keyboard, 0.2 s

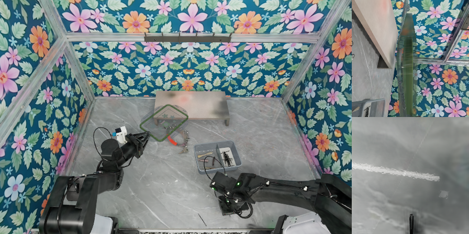R 215 872 228, 1 100 -1, 99 -1 16, 1. L -115 703 475, 64 10 77, 6 -99 9, 11. Camera 886, 0 78 63, 100 0 0

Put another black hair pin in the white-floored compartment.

R> a1 r36 w6 i1 j1 x1 L> x11
